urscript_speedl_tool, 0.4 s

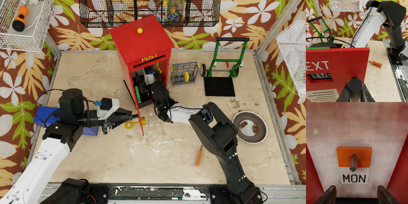R -58 717 521, -42 5 90, 91 -2 42, 60. L -93 599 251, 97 21 16, 17 0 -99, 16. Camera 855, -1 89 45, 100 2 0

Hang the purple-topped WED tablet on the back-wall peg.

speedl(in_tool([-0.045, 0.016, -0.200, 0.00, -0.12, 0.01]), a=5) # right
rq_move(90) # right
speedl(in_tool([0.000, 0.000, 0.000, 0.00, 0.00, 0.00]), a=5) # left
rq_move(252) # left
